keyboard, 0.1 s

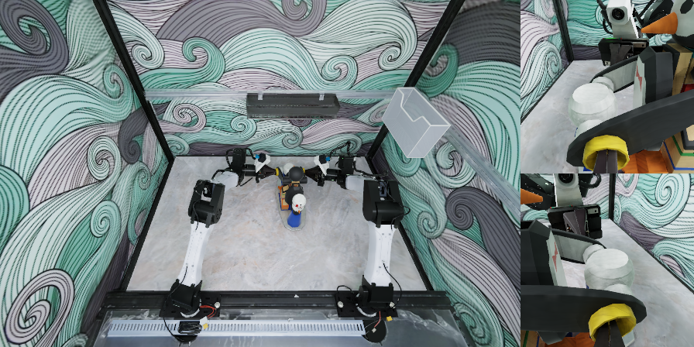R 217 752 662, -95 15 26, 26 0 96, 0. L 71 750 661, 99 14 9, 8 6 -99, 0. Camera 869, 0 75 66, 100 0 0

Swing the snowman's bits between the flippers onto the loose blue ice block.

L> s2
